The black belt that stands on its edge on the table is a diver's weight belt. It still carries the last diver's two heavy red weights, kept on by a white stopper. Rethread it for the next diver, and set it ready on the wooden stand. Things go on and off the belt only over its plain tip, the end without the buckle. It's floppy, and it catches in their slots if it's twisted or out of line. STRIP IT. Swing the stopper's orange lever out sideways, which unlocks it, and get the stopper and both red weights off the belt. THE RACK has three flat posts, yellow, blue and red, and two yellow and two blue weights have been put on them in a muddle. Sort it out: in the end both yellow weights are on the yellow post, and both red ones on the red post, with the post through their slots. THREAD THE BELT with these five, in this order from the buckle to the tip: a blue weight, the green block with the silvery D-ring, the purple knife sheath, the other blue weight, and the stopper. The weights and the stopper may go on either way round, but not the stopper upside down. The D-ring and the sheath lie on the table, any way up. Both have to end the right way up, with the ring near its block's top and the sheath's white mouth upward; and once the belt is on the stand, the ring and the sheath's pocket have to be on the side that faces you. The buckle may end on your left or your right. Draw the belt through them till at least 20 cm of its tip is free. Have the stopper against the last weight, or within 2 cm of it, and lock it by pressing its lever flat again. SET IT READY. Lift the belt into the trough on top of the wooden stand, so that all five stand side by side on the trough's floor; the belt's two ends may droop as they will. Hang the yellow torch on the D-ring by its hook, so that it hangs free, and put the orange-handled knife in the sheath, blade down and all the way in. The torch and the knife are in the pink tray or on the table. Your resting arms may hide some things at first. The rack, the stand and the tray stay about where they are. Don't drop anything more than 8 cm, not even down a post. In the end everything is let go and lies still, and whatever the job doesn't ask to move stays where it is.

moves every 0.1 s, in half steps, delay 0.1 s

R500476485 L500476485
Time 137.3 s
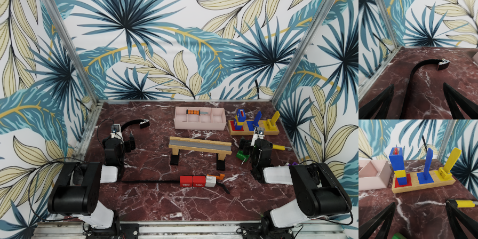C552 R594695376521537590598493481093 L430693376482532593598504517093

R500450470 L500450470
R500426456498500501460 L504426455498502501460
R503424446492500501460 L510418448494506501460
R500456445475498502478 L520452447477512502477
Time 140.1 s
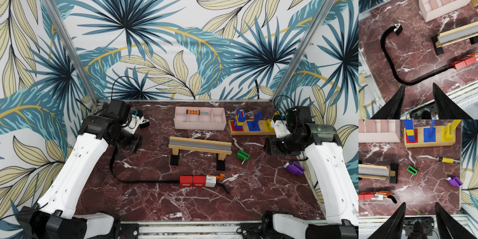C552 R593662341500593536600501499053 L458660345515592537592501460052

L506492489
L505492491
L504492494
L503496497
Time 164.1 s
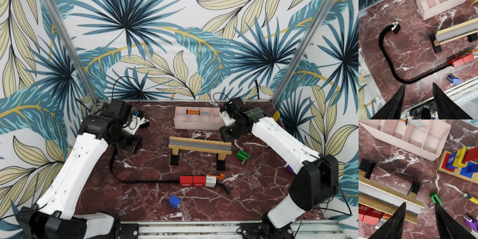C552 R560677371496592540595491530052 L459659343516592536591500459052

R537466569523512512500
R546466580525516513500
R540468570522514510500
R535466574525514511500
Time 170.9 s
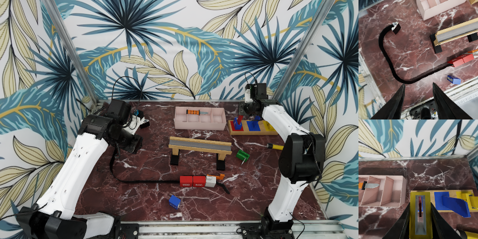C552 R583679411499576565600501500030 L459659343516592536591500459052

R499456507513500501490
R499460507512500501490
R499474507509500500490
R499488507
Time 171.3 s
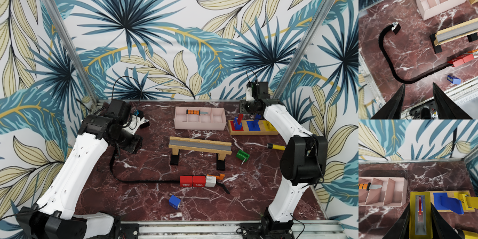C552 R583673411499573568600501501030 L459659343516592536591500459052

R499500507
R498504505
R499504503
R499504503
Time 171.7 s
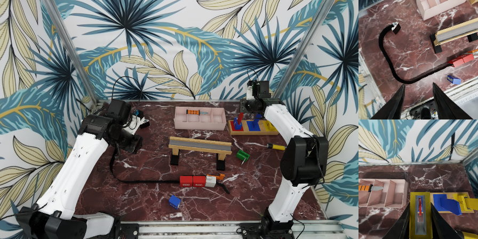C552 R583672411499572569600501501030 L459659343516592536591500459052

R499506503
R500506500
R500506500
R500506500
R500506500
R500506500
R528500499496498500490
R558494498
R557494497
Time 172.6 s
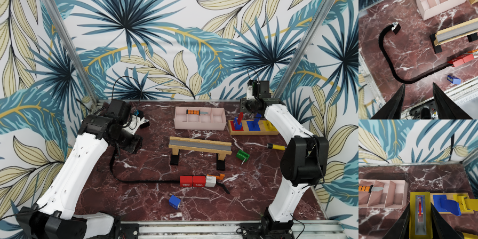C552 R585671412497571570600503501030 L459659343516592536591500459052

R569496494492498497490
R569502489488496497490
R574500489487492499490
R552510490487492499490
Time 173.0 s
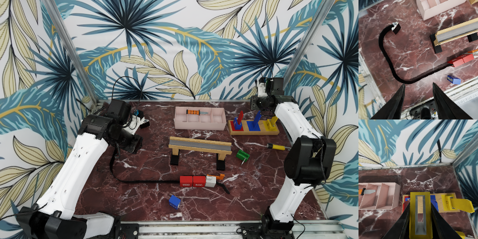C552 R599666412500570571600502498030 L459659343516592536591500459052

R558530488482492499490
R557544486480492500490
R567548488479490503490
R551542486483492501490
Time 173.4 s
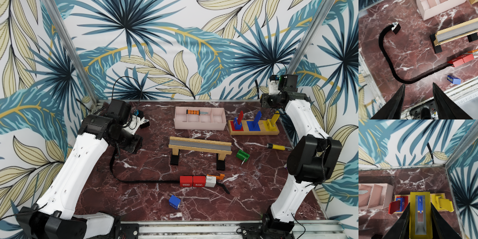C552 R610666412501572569600501498030 L459659343516592536591500459052

R555542487483492501490
R547544488484490503490
R546546491486490504490
R543550490486490504490
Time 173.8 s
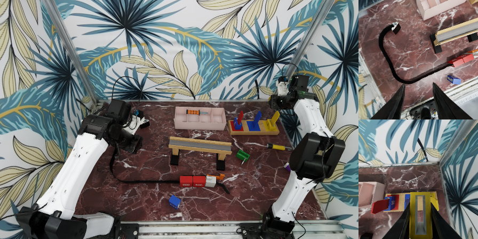C552 R620668412502574567600500498030 L459659343516592536591500459052

R531546486486492504490
R522540490486492504490
R512534493489490505490
R512532493489492505490
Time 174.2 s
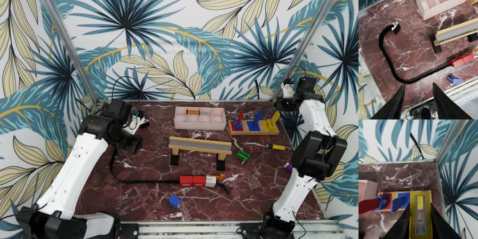C552 R626670411502576566600499498030 L459659343516592536591500459052

R513536490489492505490
R513538490487494506490
R511538491487494506490
R511536491487494506490
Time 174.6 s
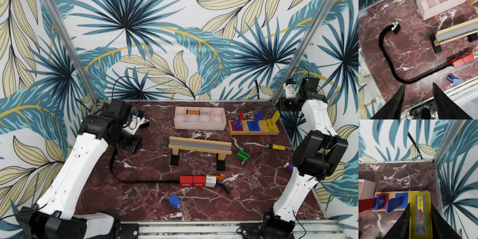C552 R630671411502576565600499499030 L459659343516592536591500459052

R509536490490494507490
R504534489490494507490
R500532489490494507490
R494534492490494507490
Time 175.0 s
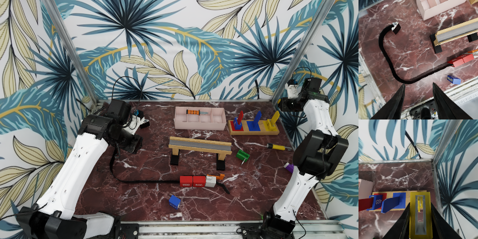C552 R632671411502576565600499499030 L459659343516592536591500459052

R492532491490494507490
R492532491490494507490
R493532490490494507490
R494530492490496507490
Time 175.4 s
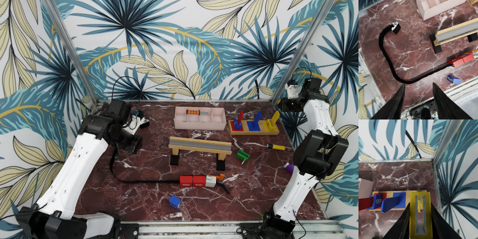C552 R631672411501577564600499500030 L459659343516592536591500459052

R497520493493498503490
R498508496
hold
R500494500
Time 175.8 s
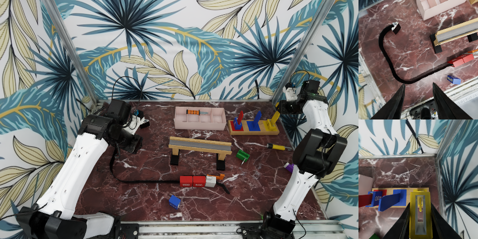C552 R631676410498579561600502501030 L459659343516592536591500459052

R500494500
R500494500
R500494500
R500494500
R500494500
R500494500
R500494500
R500494500
R502508499
R502522499
R503536497504500498490
R502548495
R501548497
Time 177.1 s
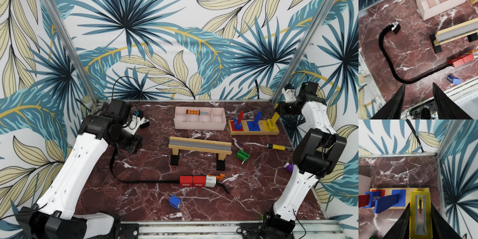C552 R631683409498580559600502501030 L459659343516592536591500459052

R503534503507500497490
R502540505509500496490
R502554504507500497490
R502564504505500498490
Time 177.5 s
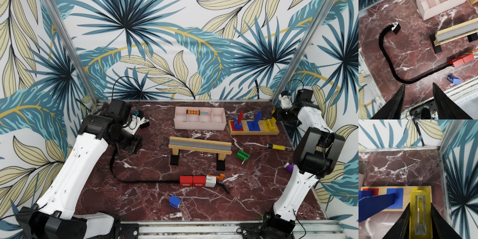C552 R631691409498580560600502501030 L459659343516592536591500459052

R502570504505500498490
R502572504
R502574504
R502560504
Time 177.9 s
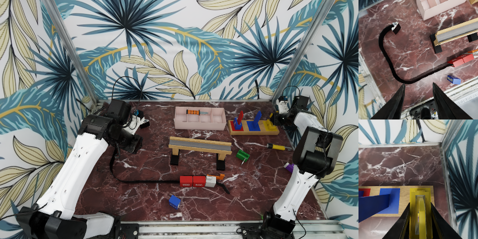C552 R631697409499578562600501501030 L459659343516592536591500459052

R501548502
R500536500
R499530498
R498530495496500502524
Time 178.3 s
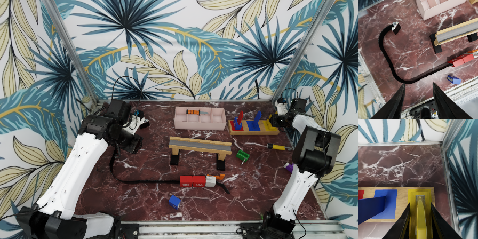C552 R631700410499577563600500501030 L459659343516592536591500459052

R498524495496500502524
R498514495496500502521
R494516492495500502500
R493518490493500503500
